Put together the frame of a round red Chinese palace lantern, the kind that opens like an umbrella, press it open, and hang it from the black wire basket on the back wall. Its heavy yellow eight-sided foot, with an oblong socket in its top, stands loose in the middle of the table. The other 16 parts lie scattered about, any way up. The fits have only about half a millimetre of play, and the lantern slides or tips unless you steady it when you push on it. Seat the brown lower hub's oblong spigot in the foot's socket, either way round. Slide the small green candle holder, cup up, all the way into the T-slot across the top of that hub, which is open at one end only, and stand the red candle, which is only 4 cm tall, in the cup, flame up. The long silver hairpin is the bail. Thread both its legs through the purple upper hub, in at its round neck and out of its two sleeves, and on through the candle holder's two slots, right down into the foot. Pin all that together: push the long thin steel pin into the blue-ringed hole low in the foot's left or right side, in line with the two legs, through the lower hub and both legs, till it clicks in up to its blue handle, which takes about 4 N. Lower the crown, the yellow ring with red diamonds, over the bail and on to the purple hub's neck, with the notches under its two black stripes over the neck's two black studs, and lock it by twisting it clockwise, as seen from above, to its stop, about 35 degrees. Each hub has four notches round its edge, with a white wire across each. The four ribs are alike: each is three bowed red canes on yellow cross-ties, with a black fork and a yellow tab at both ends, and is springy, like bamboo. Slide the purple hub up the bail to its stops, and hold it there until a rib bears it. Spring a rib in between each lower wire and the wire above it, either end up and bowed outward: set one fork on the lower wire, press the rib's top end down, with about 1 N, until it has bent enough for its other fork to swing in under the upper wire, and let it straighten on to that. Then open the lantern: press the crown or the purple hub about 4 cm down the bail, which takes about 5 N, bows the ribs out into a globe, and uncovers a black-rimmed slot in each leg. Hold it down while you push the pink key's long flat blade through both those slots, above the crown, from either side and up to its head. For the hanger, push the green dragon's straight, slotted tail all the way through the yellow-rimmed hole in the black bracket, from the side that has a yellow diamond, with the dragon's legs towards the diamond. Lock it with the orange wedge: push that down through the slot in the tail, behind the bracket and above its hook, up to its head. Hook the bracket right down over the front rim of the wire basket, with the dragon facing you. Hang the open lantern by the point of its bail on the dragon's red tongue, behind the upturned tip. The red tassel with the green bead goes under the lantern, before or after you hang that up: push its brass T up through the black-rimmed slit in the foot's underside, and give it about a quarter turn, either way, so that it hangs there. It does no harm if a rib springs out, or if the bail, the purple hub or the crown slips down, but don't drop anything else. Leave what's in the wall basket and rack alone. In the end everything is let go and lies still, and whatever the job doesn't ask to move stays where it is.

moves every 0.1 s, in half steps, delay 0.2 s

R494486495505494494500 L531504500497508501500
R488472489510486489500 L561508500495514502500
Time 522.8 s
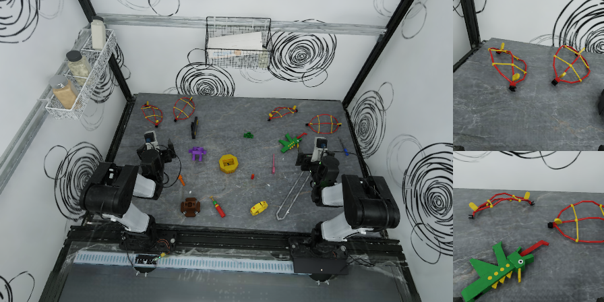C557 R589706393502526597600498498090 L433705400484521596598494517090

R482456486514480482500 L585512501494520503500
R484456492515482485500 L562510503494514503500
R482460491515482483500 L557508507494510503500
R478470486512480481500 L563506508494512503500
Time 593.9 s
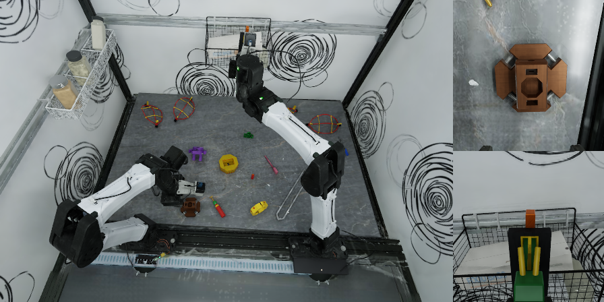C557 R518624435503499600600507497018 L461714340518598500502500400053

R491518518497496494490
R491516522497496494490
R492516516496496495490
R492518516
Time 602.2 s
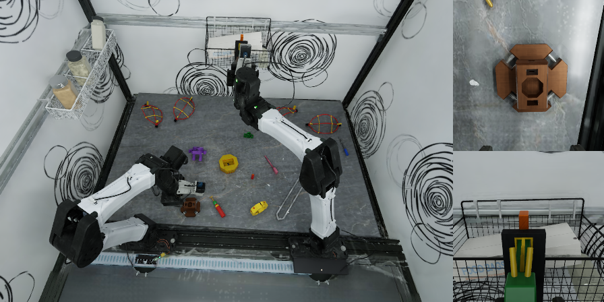C557 R517633438502493600600504498033 L461714340518598500502500400053

R496492500
R496498500
R496502500
hold
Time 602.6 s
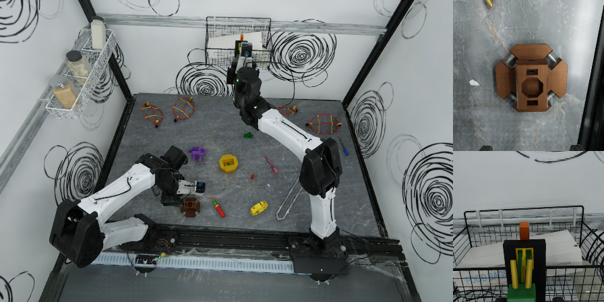C557 R516631438501490600600506499033 L461714340518598500502500400053

hold
hold
hold
R499506477498500499540 L522508491499500511500
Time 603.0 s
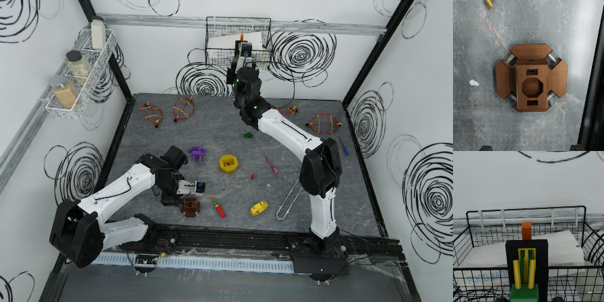C557 R516631438500490600600505500033 L461714340518598500502500400053

R497508453498500499540 L546514481496498521500
R501506433500502500539 L543522486496498521500
R499482419504502505518 L524524501500490518500
R504464414510504507510 L504526513504484513500
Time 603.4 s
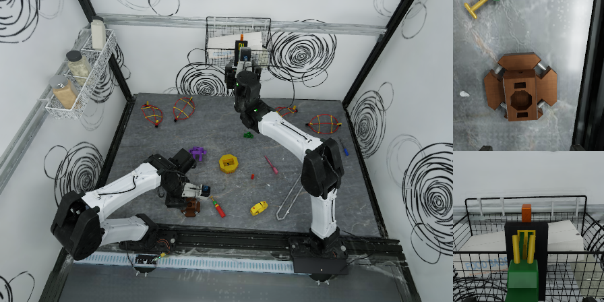C557 R515638434499495600600502501080 L468716336510599496495497400053

R512462416510506507500 L502526514506490510500
R520482431498498512500 L503530513504494509500
R521500446487488520500 L500534509503496511500
R521512455478478525500 L496540503502498510500
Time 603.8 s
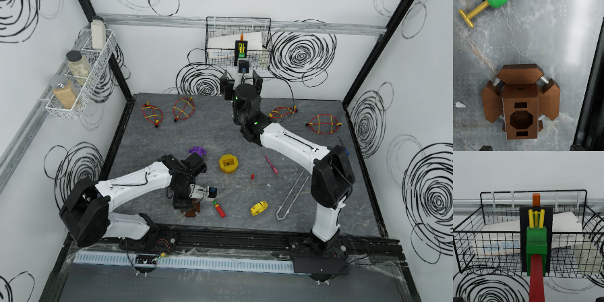C557 R514637422497494600600504504089 L468719339506600499502498400053

R511526456470470527500 L494540499502498510500
R504538457466466527500 L491540500500498509500
R501548458464464526500 L492538503501498507500
R500554457462462525500 L490538502501498507500
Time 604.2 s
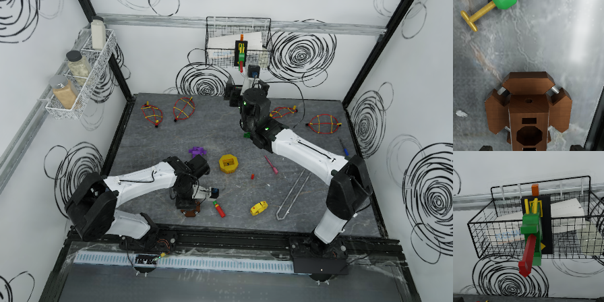C557 R517637414485502599597517514089 L469723340502600499503499400053

R496554455462462525500 L489538499
R494548454463462528500 L490536497
R495546453463462528500 L490536497
R494544450463460528500 L490528497
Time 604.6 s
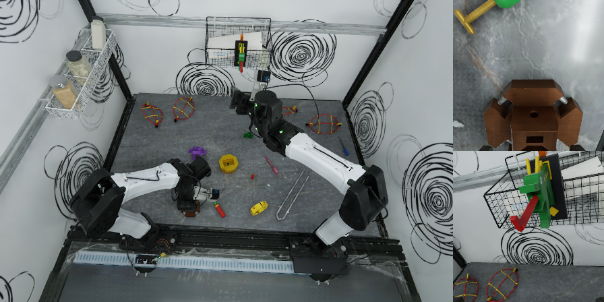C557 R517644409467515593591533527089 L469727340501600500503500400053

R495542448463460528500 L491520495
R495540445464460526500 L491514495
R493538444464460526500 L489514494
R491538444466458527500 L488514492
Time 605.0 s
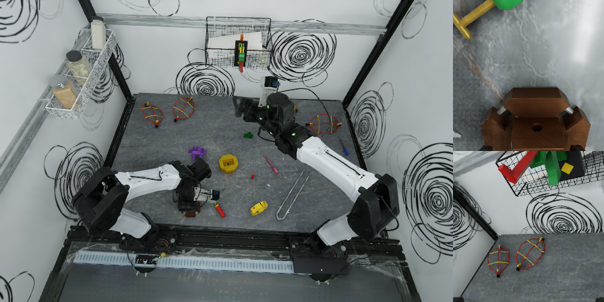C557 R518650403449524582579550535089 L469729341501600501503501400053

R492536442465458529500 L487514491
R493536440465458529500 L488510492
R491530439466458530500 L493506496
R491526439466458530500 L496502498
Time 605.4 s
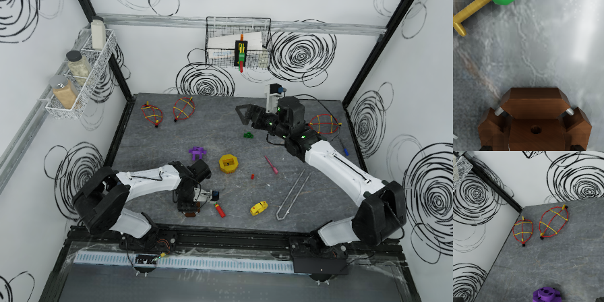C557 R519657396432529567565566538089 L468730340500600500504500400053

R491522439468458531500
R492516442471458530500 L498502499500500500460
R493512440473458531500 L500500500500500500460
R495510441474458532500 L500500500500500500465
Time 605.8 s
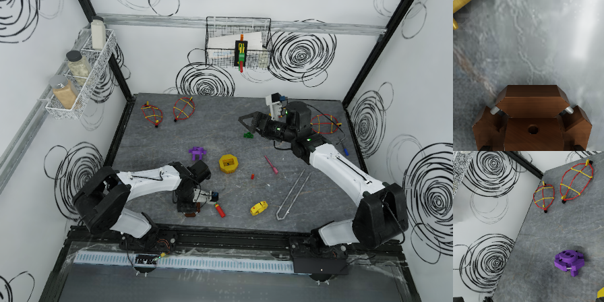C557 R519664389418530548549581533089 L468731340499600500504500400034

R495512441473458531500 L500500500500500500470
R495516444473458531500 L500500500500500500470
R495518445473458531500 L500500500500500500470
R495516461479468523500
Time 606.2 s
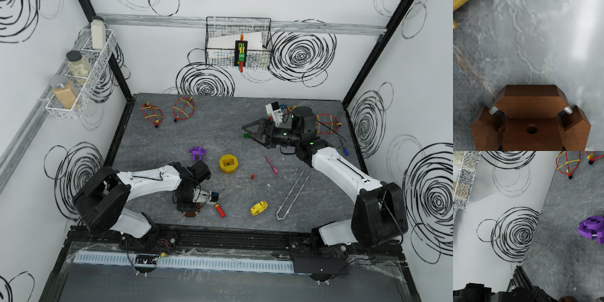C557 R520667381407523528531591528089 L468731340499600500504500400030

R496514464480472521500
R498506470484474519500
R501510471484476519500
R501510480486480513500
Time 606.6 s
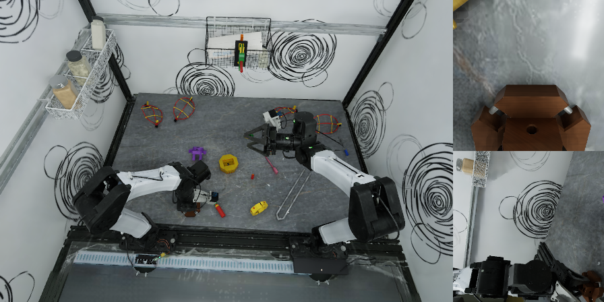C557 R519671375402514513516596521089 L468731340499600500504500400030

R501510480487482511500
R500506482490484511500
R502510483490486511500
R503514486488486510500
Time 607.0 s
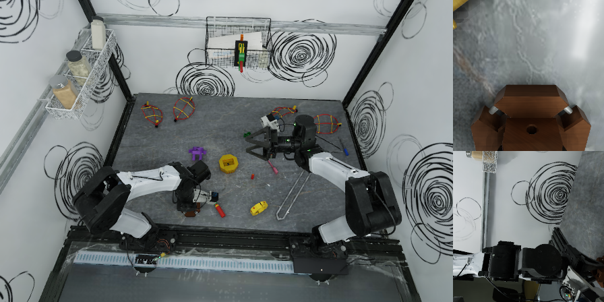C557 R520672372400508503508598515089 L468731340499600500504500400030

R503510490492490507500
R502506492495492506500
R502504492495492504500
R502506496496494503500
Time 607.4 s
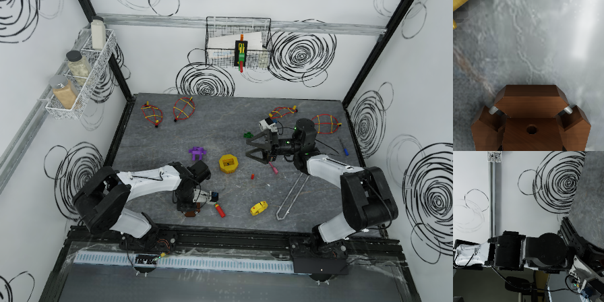C557 R520673370400504498504599511089 L468731340499600500504500400030

R502508501
R504508502
R503508504
R503510504
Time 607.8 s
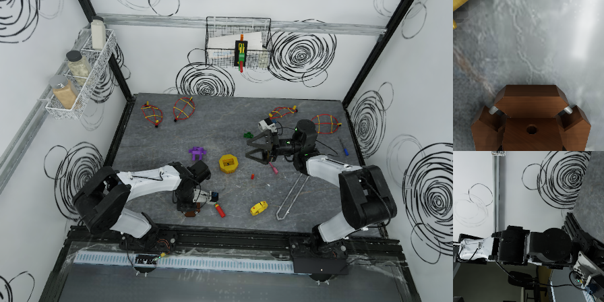C557 R520673369400502495502599511089 L468731340499600500504500400030

R501510503
R501508503
hold
hold
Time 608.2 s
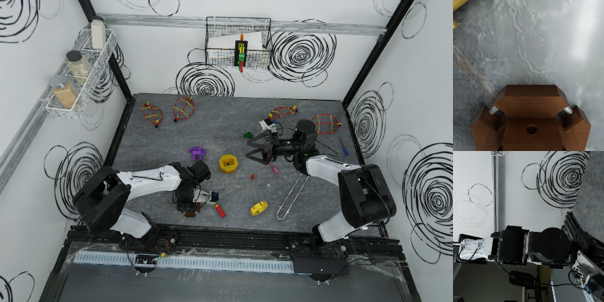C557 R520674369400503495502600510089 L468731340499600500504500400030

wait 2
L500482500
L502466501499500497490
L517446507502500483490
L536426514507498465490
L554418521510500451490
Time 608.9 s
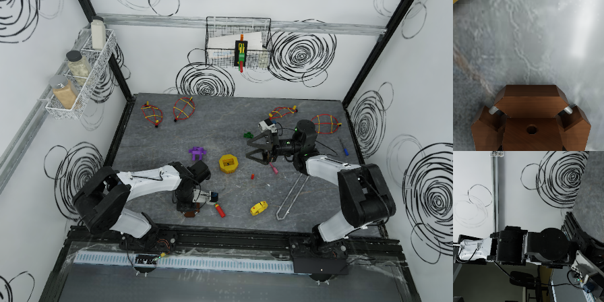C557 R520674370400503495502600509089 L467729339498600499504499400030

L560420524509500444490
L560424527508502441490
L564422529510504438490
L567418535513504435490
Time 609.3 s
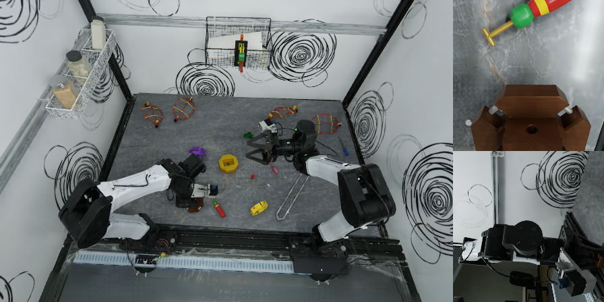C557 R520674370400503495502600509089 L472721341519598503507502400030

L568414538516506434490
L569412540517506432490
L566410541518506430490
L566408543521508430490
